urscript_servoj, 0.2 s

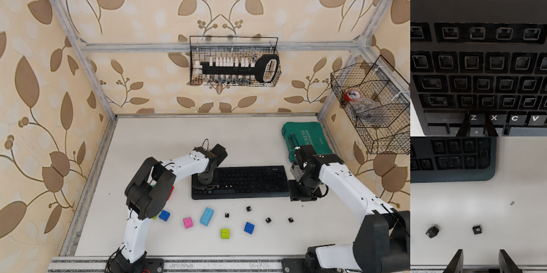R joints 6 80 57 -67 1 6, 220 -284 104, -1 0 -100, 0 -100 0, 36. L joints -40 119 84 -52 -3 -42, 308 61 26, 7 1 -100, 5 -100 -1, 14. Camera -123 52 905, 63 1 -78, 0 -100 -1
servoj([0.1044, 1.3907, 0.9909, -1.1719, 0.0093, 0.1125]) # right
rq_move(159) # right
servoj([-0.6913, 2.0743, 1.4624, -0.9107, -0.0600, -0.7412]) # left
rq_move(216) # left

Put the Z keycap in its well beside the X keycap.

rq_move(157) # right
servoj([-0.6788, 2.0769, 1.4632, -0.9065, -0.0313, -0.7129]) # left
rq_move(234) # left
